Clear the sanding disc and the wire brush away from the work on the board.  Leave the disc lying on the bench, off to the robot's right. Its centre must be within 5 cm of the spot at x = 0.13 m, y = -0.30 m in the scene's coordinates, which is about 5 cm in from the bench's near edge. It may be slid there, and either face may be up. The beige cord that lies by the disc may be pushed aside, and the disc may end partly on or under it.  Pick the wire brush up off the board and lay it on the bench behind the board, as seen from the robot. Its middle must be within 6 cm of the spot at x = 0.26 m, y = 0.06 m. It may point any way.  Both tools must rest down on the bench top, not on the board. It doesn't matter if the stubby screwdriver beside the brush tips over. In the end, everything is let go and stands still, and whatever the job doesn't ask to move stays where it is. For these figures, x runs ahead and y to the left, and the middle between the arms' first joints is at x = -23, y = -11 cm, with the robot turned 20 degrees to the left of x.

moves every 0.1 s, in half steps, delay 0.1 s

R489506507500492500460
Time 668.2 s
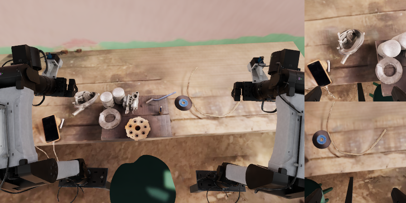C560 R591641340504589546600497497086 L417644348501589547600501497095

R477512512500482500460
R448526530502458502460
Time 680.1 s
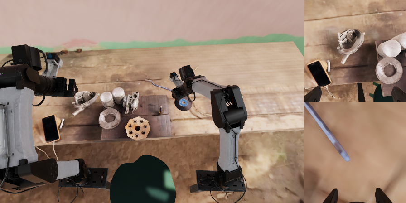C560 R537717388480592535585499552052 L417644348501589547600501497095

R510508495
R511506493
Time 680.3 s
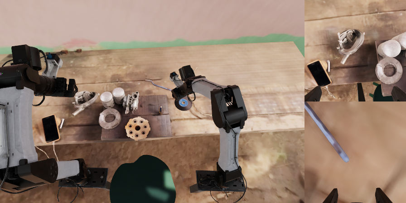C560 R538717389479591535585499552052 L417644348501589547600501497095

R509506491
R509506491
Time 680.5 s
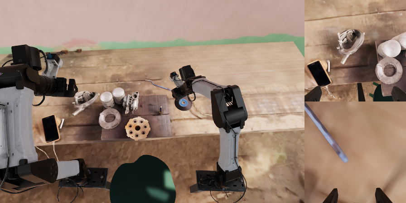C560 R538717389479591535586499552052 L417644348501589547600501497095

R507506490
R507506490
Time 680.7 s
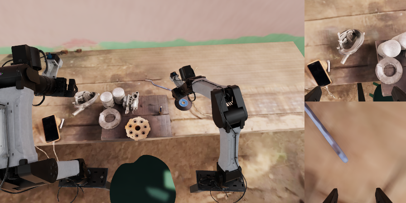C560 R538717389479591536586499552052 L417644348501589547600501497095

R507506490
R509502485
R512500481
R516500469494498498500
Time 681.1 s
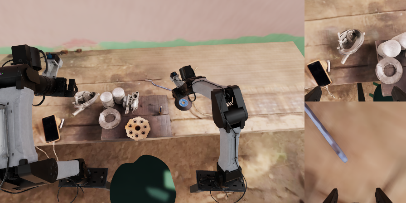C560 R538717389479591536586499551052 L417644348501589547600501497095

R519498459496496498500
R523498442496490498500
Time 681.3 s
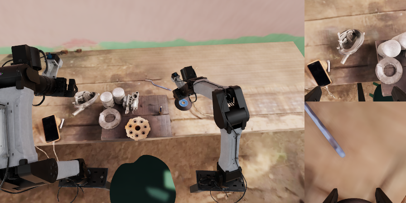C560 R541717385480591536586499551052 L417644348501589547600501497095

R524498430496484498500
R528498422496476498500
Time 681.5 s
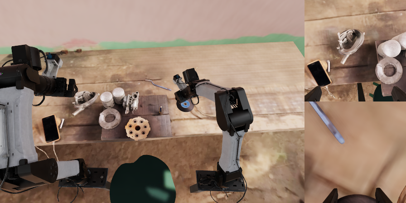C560 R543717381480591535586499552052 L417644348501589547600501497095

R528498418498472498500
R533498416500468500500
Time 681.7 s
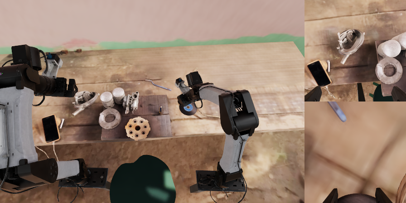C560 R547717375479592534584499555052 L417644348501589547600501497095

R533498416500464500500
R534496420500464500500
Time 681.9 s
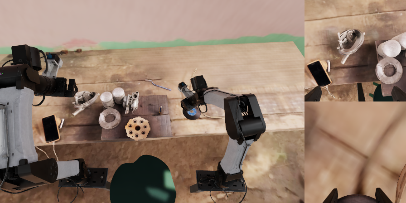C560 R551717369477592532580499559052 L417644348501589547600501497095

R536496423500462500500
R538496425500462500500
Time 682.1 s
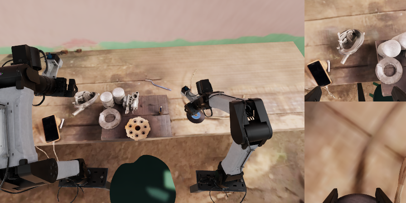C560 R555717363475592531577499564052 L417644348501589547600501497095

R540496425500462500500
R533496434498464502500
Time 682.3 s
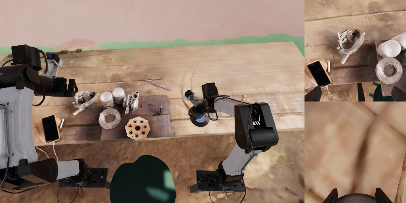C560 R560717358473592530573499569052 L417644348501589547600501497095

R529494442498466500500
R515494457498472502500
